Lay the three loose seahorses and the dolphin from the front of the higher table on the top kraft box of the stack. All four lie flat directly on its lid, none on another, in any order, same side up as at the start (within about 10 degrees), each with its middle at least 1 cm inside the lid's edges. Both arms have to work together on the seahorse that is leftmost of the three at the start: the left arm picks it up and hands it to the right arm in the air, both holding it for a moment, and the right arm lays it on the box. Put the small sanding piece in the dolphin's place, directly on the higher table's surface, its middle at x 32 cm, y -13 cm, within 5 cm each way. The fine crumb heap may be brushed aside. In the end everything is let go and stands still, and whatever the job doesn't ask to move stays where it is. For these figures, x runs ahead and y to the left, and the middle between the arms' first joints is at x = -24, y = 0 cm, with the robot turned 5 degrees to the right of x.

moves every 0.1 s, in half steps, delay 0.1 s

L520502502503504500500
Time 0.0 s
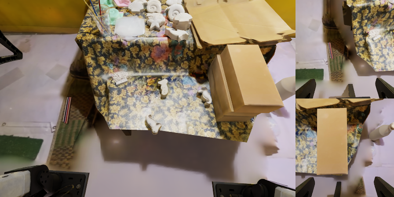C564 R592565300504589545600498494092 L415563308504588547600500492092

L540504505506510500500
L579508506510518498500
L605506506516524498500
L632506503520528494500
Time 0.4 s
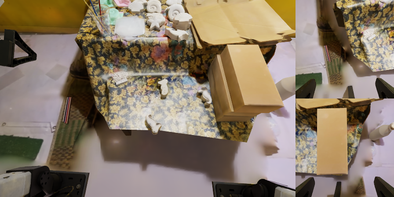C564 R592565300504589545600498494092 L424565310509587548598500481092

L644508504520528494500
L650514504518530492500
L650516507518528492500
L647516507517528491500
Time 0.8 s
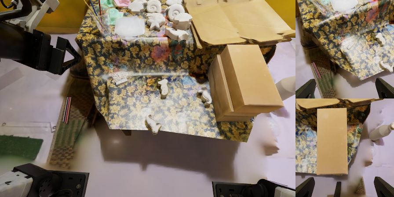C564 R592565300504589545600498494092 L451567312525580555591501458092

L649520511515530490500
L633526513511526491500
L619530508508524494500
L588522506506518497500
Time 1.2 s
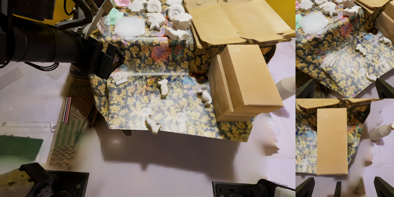C564 R592565300504589545600498494092 L477569314541572556581501441092

L564516502503514497500
L533508503501506499500
L518502501
L510498501
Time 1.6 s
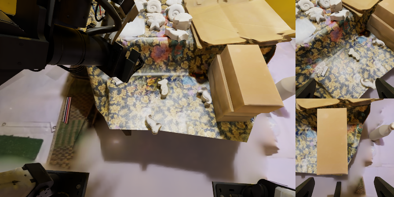C564 R592565300504589545600498494092 L487572315546571554576501435092

L507496501
L507496501
L507496501
L504498501
L503498503
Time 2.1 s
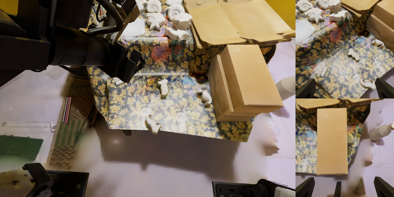C564 R592565300504589545600498494092 L488572314546570554576501435092

hold
hold
hold
hold
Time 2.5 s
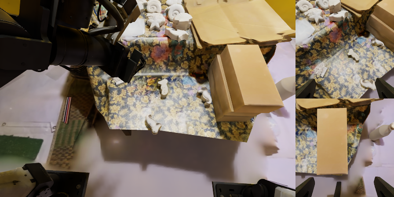C564 R592565300504589545600498494092 L488572315546570554576501435092

hold
R488506513500496500494
R477510528503490500494
R453522555504480501488
R436532571504474501488
R415544590504468501488
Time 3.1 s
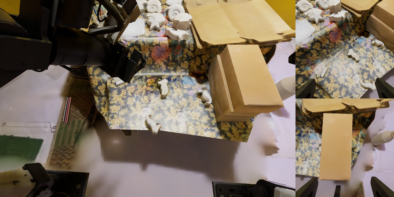C564 R587566306501587549600498502079 L488572315546570554576501435092

R404548599504464504488
R398552605504462504492
R395552605504460507500
R391550606504458507500
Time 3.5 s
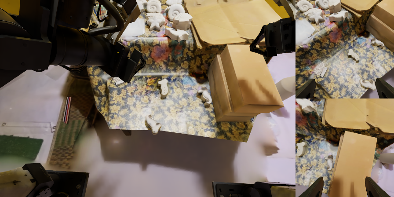C564 R572574324491585552597497522065 L488572315546570554576500435092

R388544606507454507500
R387528614512452508500
R386518615516452509500
R384516616514452511500
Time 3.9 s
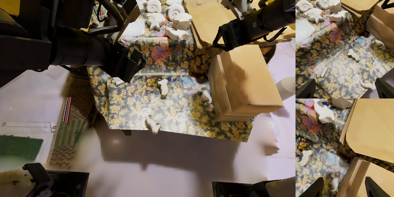C564 R555586343477584549590499543065 L488572315546570554576501435092

R382518614514450511500
R393516602513454512500
R403512588512458511500
R424502563510466510500
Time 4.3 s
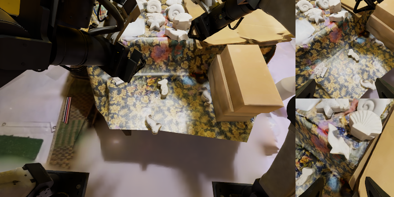C564 R539593362464581545578501562065 L488572315546570554576501435092

R439494547510472510500
R460486525509482508500
R472482512507488507500
R480482503506492505500
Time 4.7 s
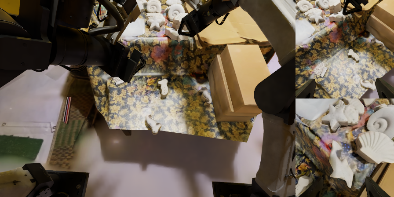C564 R532595369457579543571501570065 L488572315546570554576501435092

R483484503504494504500
R483488503504494504500
R483488503504494504500
R484492502503496503500
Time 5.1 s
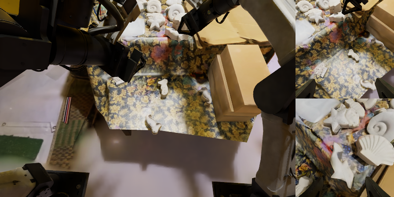C564 R532594369455579543570501571065 L488571315546570555576501435092

R490494502
R496498502
hold
hold
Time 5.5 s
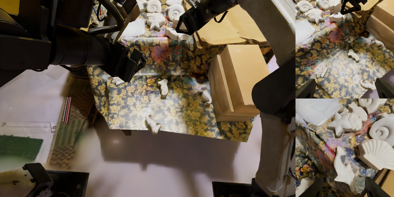C564 R530593369454578543569501573065 L488571315546570555576501435092

hold
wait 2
R496512504500504500500
R487528507500510500500
R486544503496510499500
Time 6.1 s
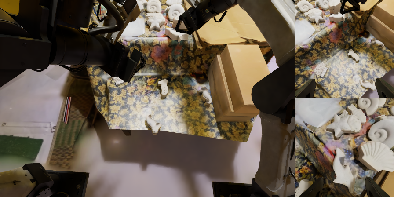C564 R529593371453576545569499573065 L488571315546570555576501435092

R491556492489510497500
R497542497493508499500
R503540500494508497500
R501542499494508497500
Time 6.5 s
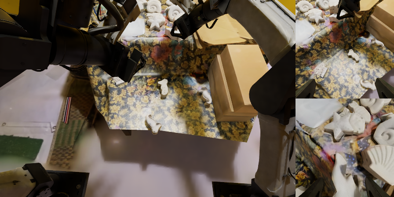C564 R526599372453576546569499572065 L488571315546570555576501435092

R500546497494506497500
R501540493491506497500
R505530491491506497500
R507524493491506497500
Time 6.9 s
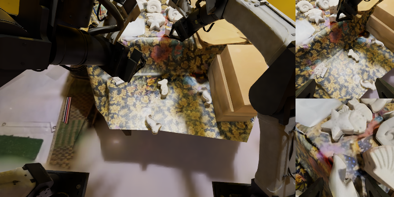C564 R525602373453575546570499572065 L488571315546570555576501435092

R505524491491506497500
R507524493491506497494
R507526493491506497494
R505524491493504496488
R504520493494504497488
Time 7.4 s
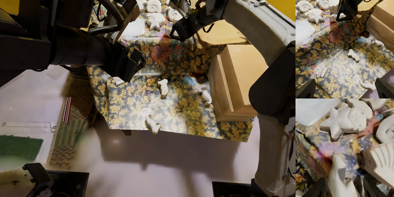C564 R526603373454576546571500571057 L488571315546570555576501435092

R501510496499502499488
R501502499500500500488
R503484497500500500488
R504472496500500500488
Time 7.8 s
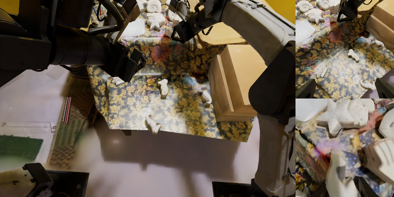C564 R526606372455577545572501570044 L488571315546570555576501435092

R508452491501500499494
R514434491504500501494
R514424500510500501494
R513416504514500502504
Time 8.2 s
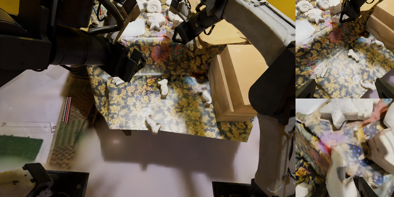C564 R527605369457581540572504569044 L488571315546570555576501435092

R509420508517498505500
R507432510516498504500
R507434510516498504500
R506434511517498505500
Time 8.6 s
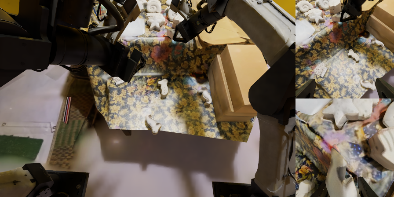C564 R527603368457582539572505569044 L488571315546570555576501435092

R506436514517498505500
R506438511516498504500
R506440511516498504500
R504456504511498503500
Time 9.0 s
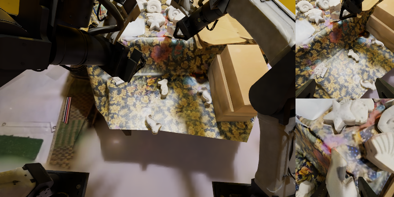C564 R528600369457580542572503569044 L488571315546570555576501435092

R501470499507498501500
R499478499506498503500
R497488500
R497496500
